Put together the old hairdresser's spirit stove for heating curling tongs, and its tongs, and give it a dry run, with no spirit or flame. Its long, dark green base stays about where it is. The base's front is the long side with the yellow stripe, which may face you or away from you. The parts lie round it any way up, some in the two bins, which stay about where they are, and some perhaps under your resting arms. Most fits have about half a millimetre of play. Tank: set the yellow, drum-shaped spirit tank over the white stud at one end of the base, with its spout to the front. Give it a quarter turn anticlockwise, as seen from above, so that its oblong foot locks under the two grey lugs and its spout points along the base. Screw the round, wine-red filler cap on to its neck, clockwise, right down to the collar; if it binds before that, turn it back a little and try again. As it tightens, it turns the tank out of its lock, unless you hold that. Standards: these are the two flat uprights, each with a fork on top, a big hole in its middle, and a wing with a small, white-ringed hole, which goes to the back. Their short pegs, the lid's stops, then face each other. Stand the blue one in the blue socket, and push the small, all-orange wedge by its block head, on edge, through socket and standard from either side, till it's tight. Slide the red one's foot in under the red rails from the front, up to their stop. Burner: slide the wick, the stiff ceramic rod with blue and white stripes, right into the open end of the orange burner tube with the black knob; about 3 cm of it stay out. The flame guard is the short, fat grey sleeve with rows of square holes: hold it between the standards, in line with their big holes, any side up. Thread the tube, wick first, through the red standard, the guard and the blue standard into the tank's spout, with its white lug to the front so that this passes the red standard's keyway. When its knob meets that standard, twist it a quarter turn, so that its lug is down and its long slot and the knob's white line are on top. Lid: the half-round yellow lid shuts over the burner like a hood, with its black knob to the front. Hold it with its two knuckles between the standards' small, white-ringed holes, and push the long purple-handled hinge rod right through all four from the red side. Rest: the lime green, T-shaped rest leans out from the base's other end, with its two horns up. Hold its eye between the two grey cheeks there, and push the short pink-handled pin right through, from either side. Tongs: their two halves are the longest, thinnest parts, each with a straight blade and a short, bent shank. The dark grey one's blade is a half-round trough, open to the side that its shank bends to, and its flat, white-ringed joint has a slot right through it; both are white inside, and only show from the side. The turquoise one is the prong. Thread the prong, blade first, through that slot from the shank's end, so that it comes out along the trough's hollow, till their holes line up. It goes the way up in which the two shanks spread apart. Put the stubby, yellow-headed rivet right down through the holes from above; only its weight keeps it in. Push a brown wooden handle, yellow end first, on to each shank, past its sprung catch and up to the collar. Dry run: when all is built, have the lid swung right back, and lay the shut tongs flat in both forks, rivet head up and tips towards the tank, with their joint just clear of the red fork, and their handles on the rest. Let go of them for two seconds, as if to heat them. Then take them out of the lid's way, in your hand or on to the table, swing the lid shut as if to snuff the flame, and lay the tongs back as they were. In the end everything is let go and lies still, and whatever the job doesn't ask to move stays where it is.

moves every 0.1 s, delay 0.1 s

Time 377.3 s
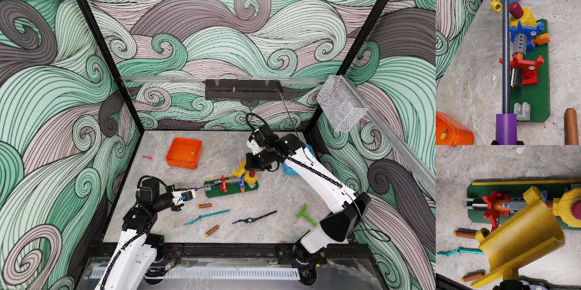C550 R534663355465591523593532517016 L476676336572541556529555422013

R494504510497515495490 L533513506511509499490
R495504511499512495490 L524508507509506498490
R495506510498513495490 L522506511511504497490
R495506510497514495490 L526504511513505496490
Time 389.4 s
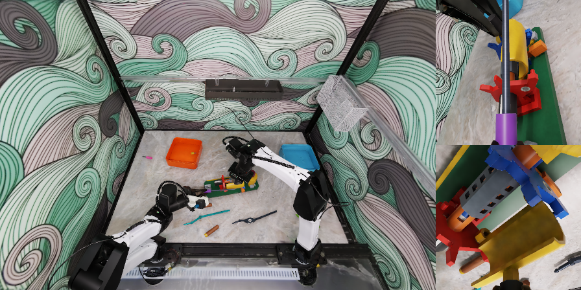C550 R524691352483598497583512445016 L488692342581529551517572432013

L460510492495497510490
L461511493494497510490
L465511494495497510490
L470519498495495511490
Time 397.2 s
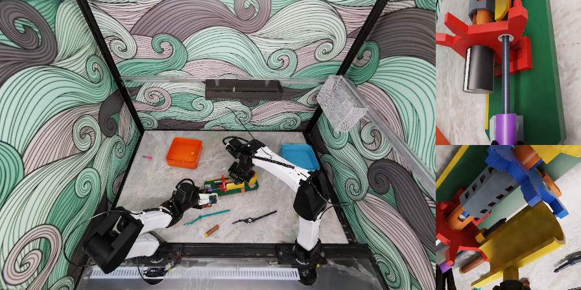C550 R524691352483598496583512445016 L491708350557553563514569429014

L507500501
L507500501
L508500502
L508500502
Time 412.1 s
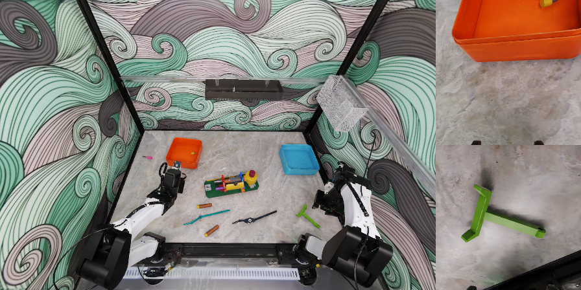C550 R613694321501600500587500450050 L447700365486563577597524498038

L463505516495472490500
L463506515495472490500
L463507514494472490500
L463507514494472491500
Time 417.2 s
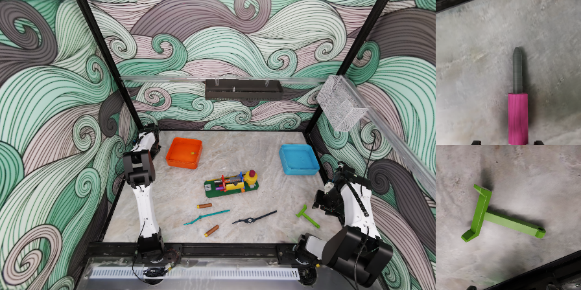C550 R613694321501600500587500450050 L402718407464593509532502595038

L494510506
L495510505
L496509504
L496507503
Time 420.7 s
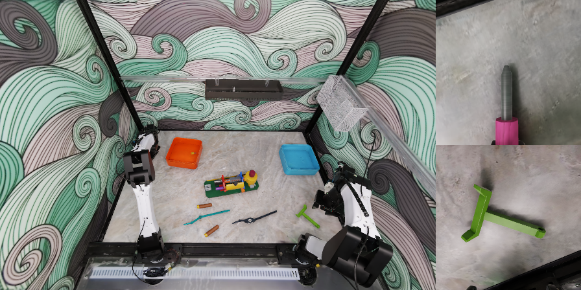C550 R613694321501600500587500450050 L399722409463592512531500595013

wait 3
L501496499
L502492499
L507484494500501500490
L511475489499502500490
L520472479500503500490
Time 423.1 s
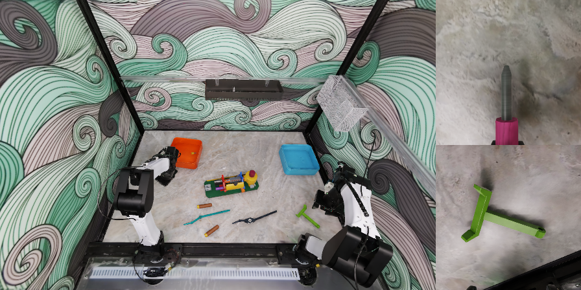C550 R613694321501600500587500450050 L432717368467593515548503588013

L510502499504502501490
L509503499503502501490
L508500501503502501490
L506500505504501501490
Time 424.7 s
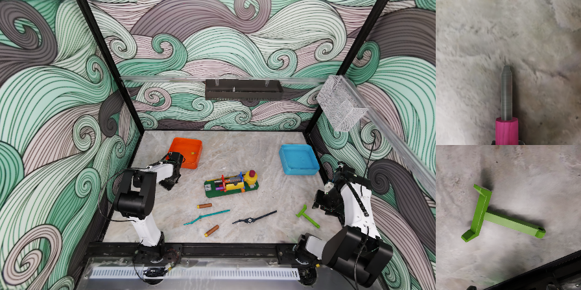C550 R613694321501600500587500450050 L435721366466592520549499587013

L501503501
L501503501
L501503501
L501503501
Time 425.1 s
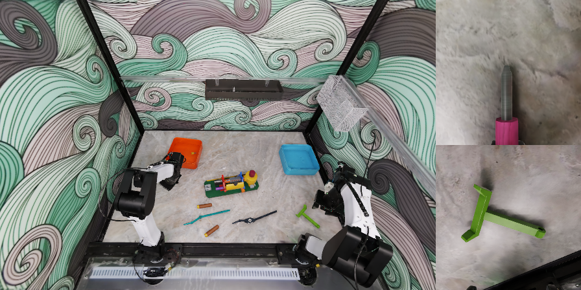C550 R613694321501600500587500450050 L435721366465592520549500587013

R503501505499497500486 L501503501499500498514
R506502511499494500486 L501503501499500498514
R512504520499487500492 L502501500499500499512
R518504530501481499500 L502499496
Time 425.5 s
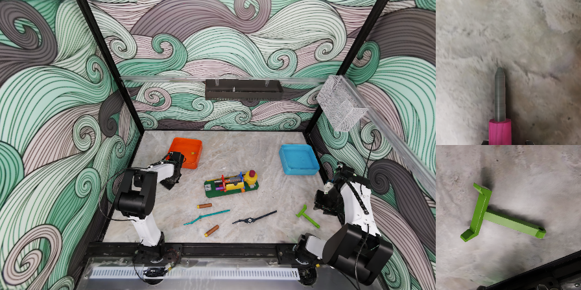C550 R613695321499600498588500453037 L435721367466592521549498587026

R520504533503475498500 L503492493
R519504531504472498500 L505485492
R516505525503470498500 L508477491499500500500
R514505521503470498500 L509469493
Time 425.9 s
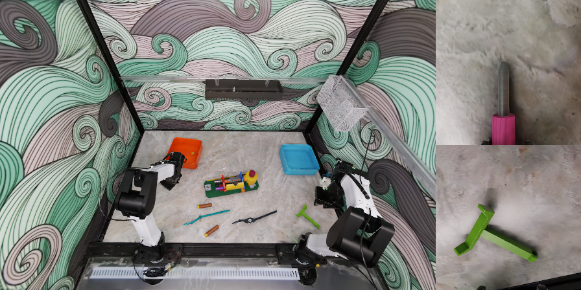C550 R617698328498600497596501472037 L436721366466592519550500587026

R511506517502469498500 L508466496
R510506513502469498500 L505467497
R508506509502469497500 L502476497
R506507506502468497500 L500483496
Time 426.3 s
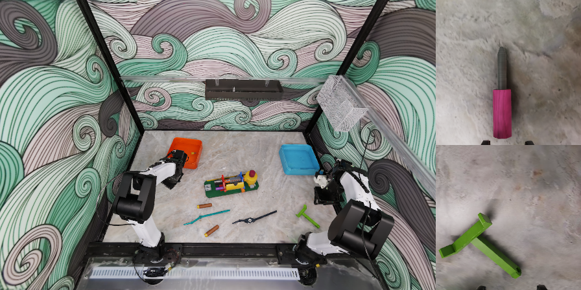C550 R619700331499600497600501500037 L439716365466592520550500587026

R502510500500468498500 L499486498
R499511495499468498500 L499486500
R495511490500468498500 L500486501
R494509487501468498500 L500486501
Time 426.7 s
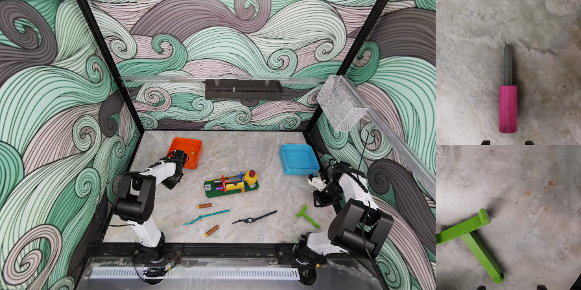C550 R619703330500600497596501528037 L439715363466592518549501587026

R492506485501472498500 L500487502
R493504487501476498500 L500491502
R494504488500481498500 L499496501
R495504490500485499500
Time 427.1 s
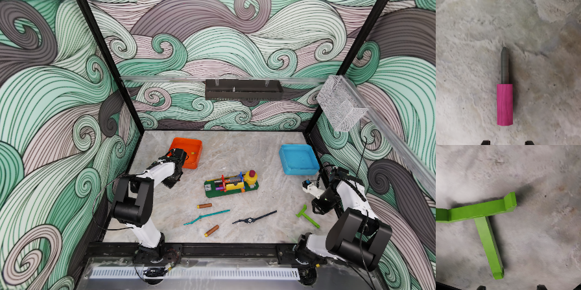C550 R616705324501600497586500551037 L439712364466592520549499587026

R496503493500488499500
R497503494500490499500
R496502494500492499500
R496502493500492499500
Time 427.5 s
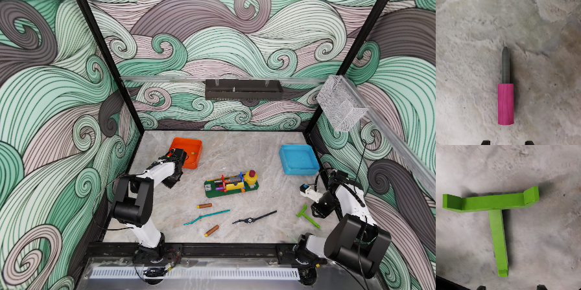C550 R615706322502600498581500559037 L439712364466592520549499587026

R496502492500493499500
R496502493499494499500
R497502496499495499500
R499501498499496500500
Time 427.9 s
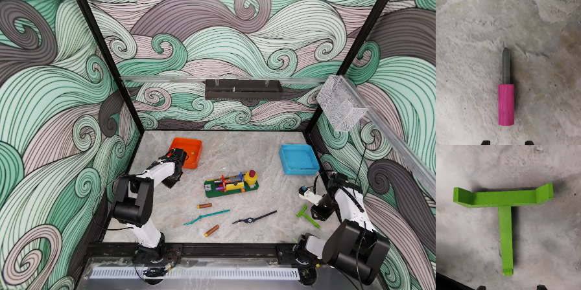C550 R614706320503600499578499562037 L439712364466592520549499587026

R499501498499497500500
R499501498
R498501498
R499501498
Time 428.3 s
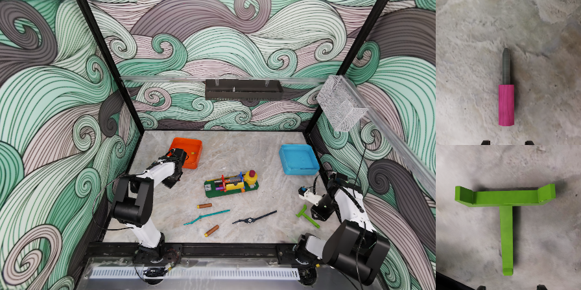C550 R614706320503600499577499564037 L439711364466592520549499587026

hold
hold
hold
R501502501
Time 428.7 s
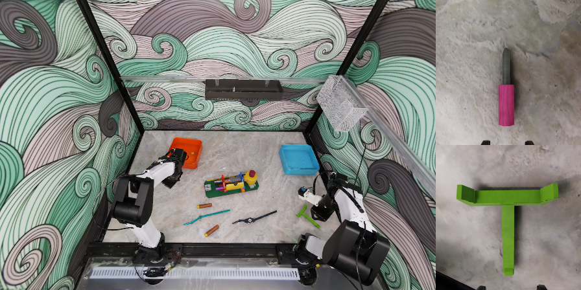C550 R614706319503600498576499565037 L439711364466592520549499587026

R502503502
R502509502499501500500
R502515501
R502524501
R503527503
R504524506
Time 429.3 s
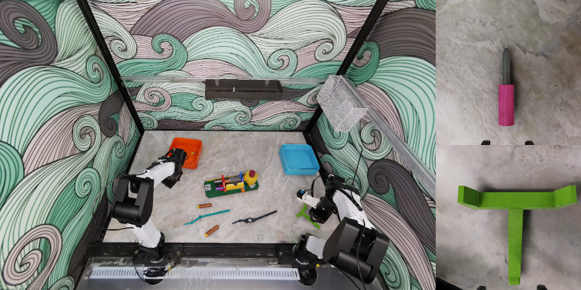C550 R613711318502600496576501565037 L439711364466592520549499587026

R506520508502501498500
R506516508503501498500
R506515507502501498500
R505511506
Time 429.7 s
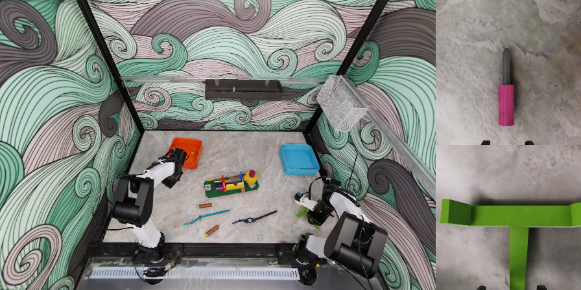C550 R613717318502600496576501565037 L439711364466592520549499587026

R505509506
R504509505
R503509504
R503508503
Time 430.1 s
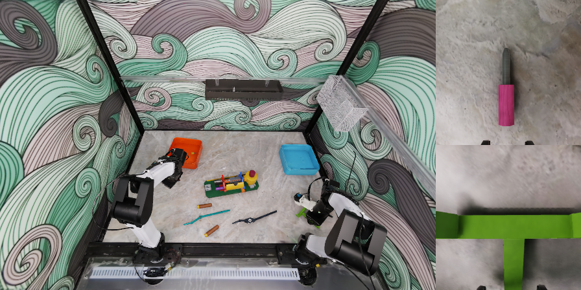C550 R614720318503600496576500565037 L439711364466592520549499587026

R503507503
R502504503
R500501501
hold
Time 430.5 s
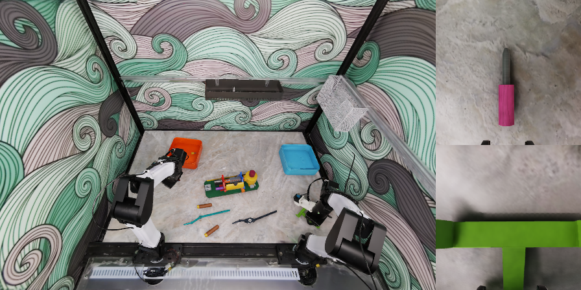C550 R614721318503600497576500565037 L439711364466592520549499587026

hold
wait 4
R501500501501500500464
R501500501501500500464
R501500501501500500485
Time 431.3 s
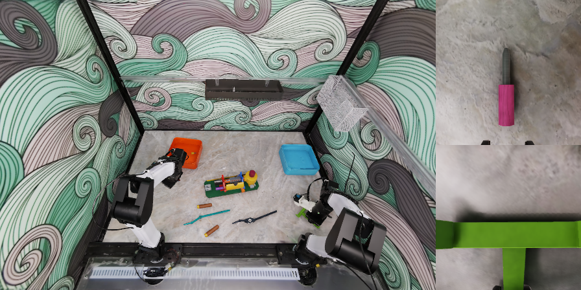C550 R614721318503600497576500565013 L439711364466592520549499587026

R501500501501500500490
R500500501501500500490
R500500501500500500490
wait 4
R500496501 L503498498499499498540
R500493500 L506495497498499496540
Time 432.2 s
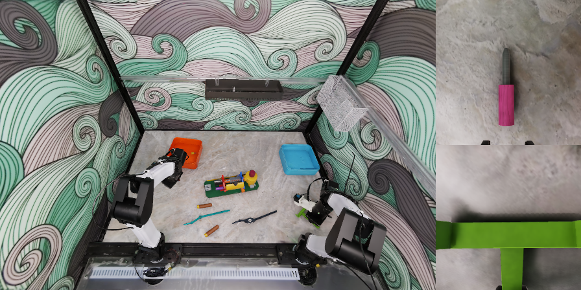C550 R614721319503600497576499565011 L439711364466592520549499587036

R499478503500499501490 L514489496495498489540
R498464505501498502490 L522483495493496483529
R492454509502495503490 L526481493491496480519
R484454508501493506490 L527484488489495479505
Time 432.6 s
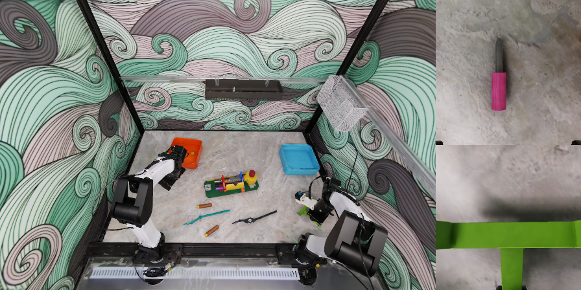C550 R615715320504600499576498565011 L442707365473595518549497587091

R477460504499492508490 L523489483488495480500
R470464503498492510490 L523490482488495481500
R465466503498492510490 L523489483488495481500
R462466505499492510490 L524487486488496480500
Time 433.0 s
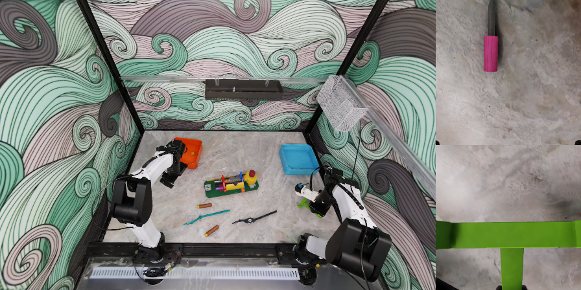C550 R610703325500600501570499572011 L449703363489599510545496589094

R459467505500493510490 L524485487488495480500
R458469505500494510490 L524485485488495480500
R456471505500495510490 L525485484488495480500
R455474505500495510490 L526484484488495480500
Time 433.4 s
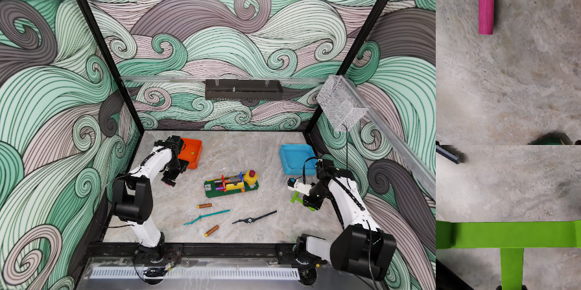C550 R599694328494600502561502579011 L454698361504600502542496591094

R454476505500496510490 L526484485488495479500
R454478506499496510490 L526483486488495479500
R454480506499496510490 L526482486488495479500
R454482507499496510490 L526481486488495479500
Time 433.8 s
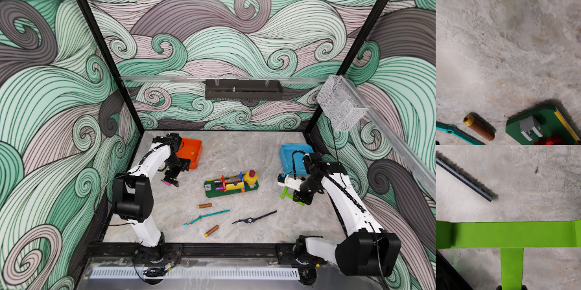C550 R585687331487599503553504585011 L460694359520598495539497592094

R453483507499496510490 L527480486488494479500
R452484508499497509490 L527480486488494478500
R451485508500497509490 L527479486487494478500
R451486508500497509490 L527478487487494478500
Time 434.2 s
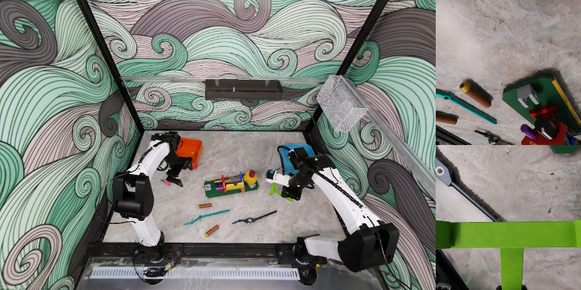C550 R571683333480598502545507589011 L466689357535593489536498593094

R451487510501497510490 L527477488487494478500
R450488513502497510490 L527476488487494478500
R448489513502497510490 L527476488487494478500
R447490513502496510490 L527475488487494477500
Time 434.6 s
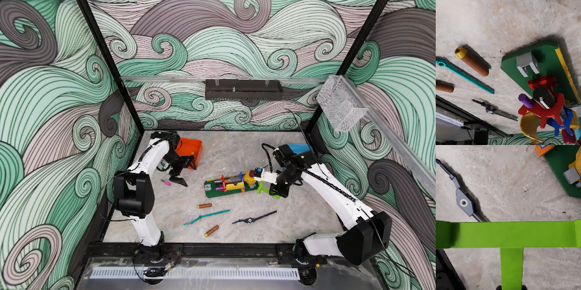C550 R557681335475597500539510592011 L472685355550585483533500594094

R446491513502496510490 L528474488487494477500
R447492512502496510490 L528473489487494477500
R446494512503497510490 L528472490487494477500
R445495512503497510490 L528471490487494477500
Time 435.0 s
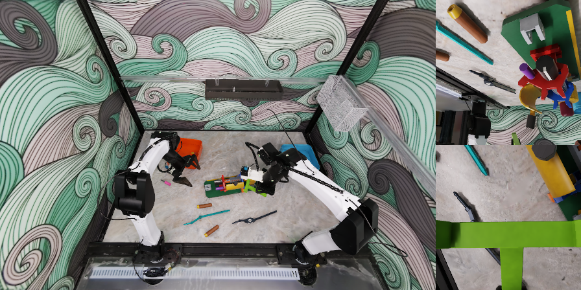C550 R543681337471596499532511594011 L478681353563575478530502595094

R446495511503497510490 L528471490487494477500
R459494511502498508490 L522476492488495481500
R463495510502499508490 L520477492488495482500
R466495508502499508490 L520479492488495483500
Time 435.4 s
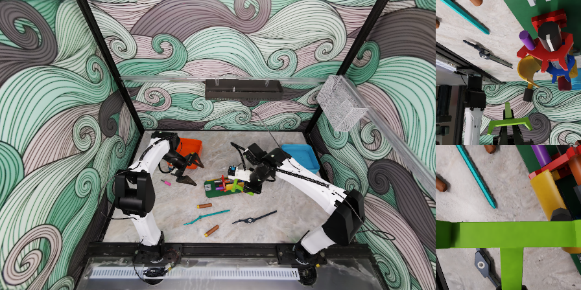C550 R531682338467594499528511595011 L483676352574563477527503596094

R464496507502498508490 L519479492489495484500
R466496506502498507490 L518481491489496485500
R470495507502499507490 L517483491489496486500
R475494507502499507490 L515484492490497488500
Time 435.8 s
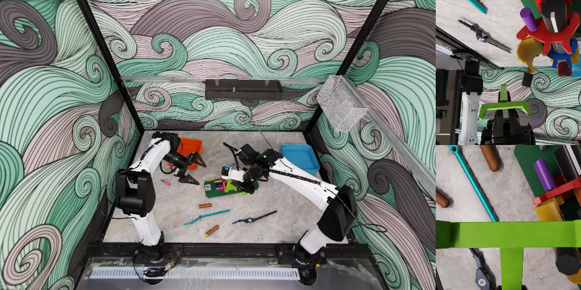C550 R524684339465594498526511596011 L486673351580556476526505597094

R478494506502499507490 L513484492490497489500
R478494506501499506490 L512484493491497489500
R478495505501499506490 L512485493491497489500
R477495504501499506490 L512485493491497489500
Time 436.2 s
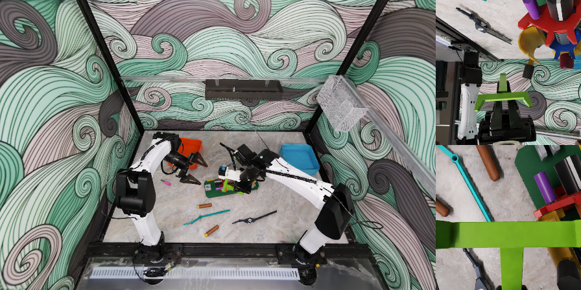C550 R521684340464593499525511596011 L488672351582552476525505597094

R478496504501499506490 L512486492490497489500
R481494504501499506490 L510487493491497491500
R484493505501499506490 L509487494492497492500
R486492504501499506490 L508488494492497492500
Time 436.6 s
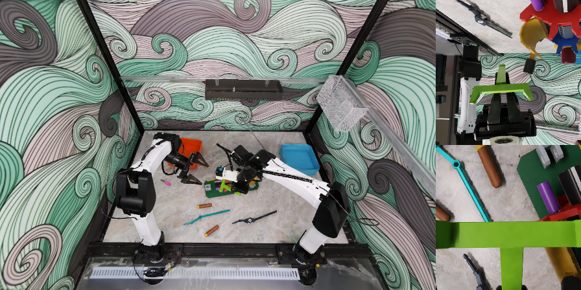C550 R518685340464593499525511596011 L489671350584549475525507597094

R486491504501499506490 L508488494493498492500
R487492504501499506490 L508488494493498493500
R487492504501499505490 L508488495493498493500
R489494503501499505490 L506490495494498494500
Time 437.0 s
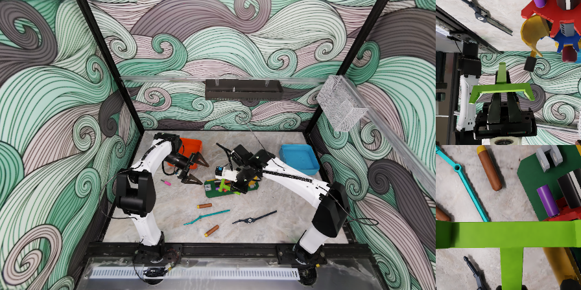C550 R517685340462593499524511596011 L489670350585547475525508597094

R492496501501499503490 L504492496495498495500
R496499500 L503494498497499496500
L502496499
L501497500
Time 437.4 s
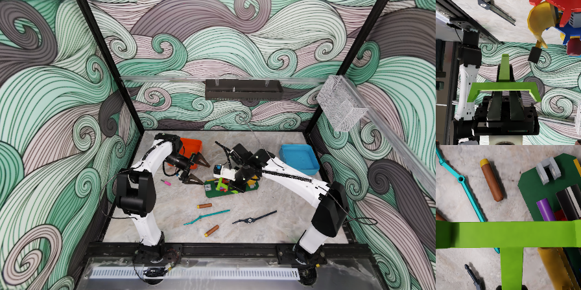C550 R515683341459591499523511597011 L491668349587542474524512596094

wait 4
L500498501503500501500
L500496501505500500500
L504498499505500500500
L508500498505500500500
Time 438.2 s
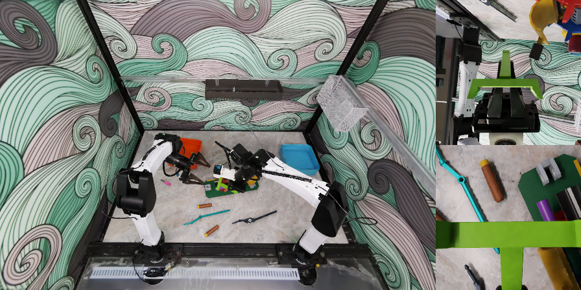C550 R515683341459591499523511597011 L491668349588540474524512596094

L516505495504499500500
L522509494503499500500
L523509496503498500500
L521507501504497499500
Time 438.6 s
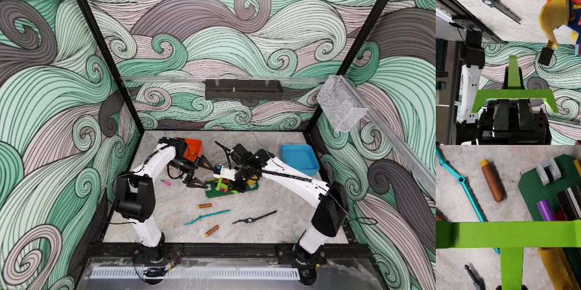C550 R515683341459591499523511597011 L496670345587542472525512596094

L516507506504496500500
L512507508505496501500
L511506508505497501500
L510505507505498501500
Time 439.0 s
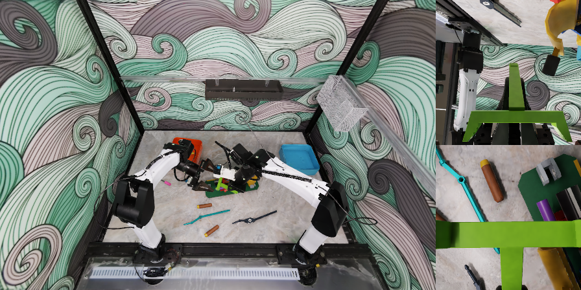C550 R515683341459591499523511597011 L501673343587542473524512596094

L507503506505498501500
L506503506505498501500
L506503505505498501500
L505502505505498501500
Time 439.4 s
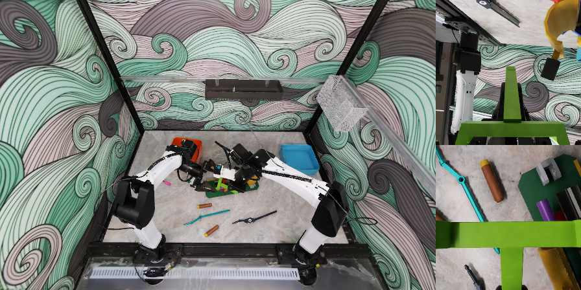C550 R515683341459591499523511597011 L504674343587542473524512596094

L504502505505498501500
L503501506506498501500
L502501504503498500500
L501501503501499499500
